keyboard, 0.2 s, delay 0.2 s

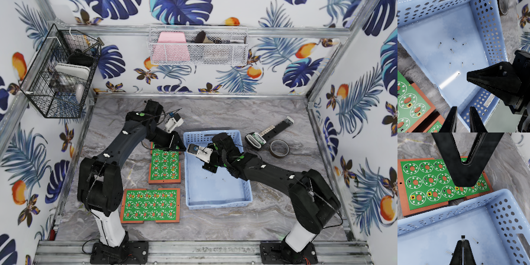R 20 863 450, -62 66 42, 31 -29 91, 2. L -50 817 459, 69 73 -2, 68 -65 -34, 15. Camera 981, 2 84 55, 100 -2 0

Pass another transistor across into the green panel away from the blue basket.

R> x2
